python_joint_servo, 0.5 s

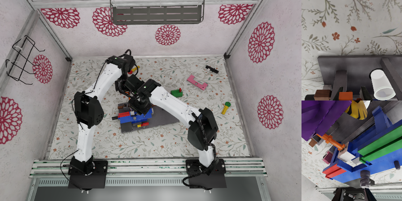R joints 47 115 104 -65 -16 83, 263 52 158, -3 35 -94, -55 -79 -28, 23. L joints -24 135 128 -86 3 -35, 398 111 108, -7 -2 -100, 19 -98 1, 22. Camera -42 -35 905, 44 1 -90, -1 -100 -2
right.servo_j([0.826, 2.012, 1.822, -1.137, -0.275, 1.443])
right.gripper.move(0.023)
left.servo_j([-0.422, 2.360, 2.227, -1.502, 0.056, -0.617])
left.gripper.move(0.022)

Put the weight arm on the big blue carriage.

right.gripper.move(0.024)
left.servo_j([-0.427, 2.348, 2.212, -1.494, 0.055, -0.616])
left.gripper.move(0.000)
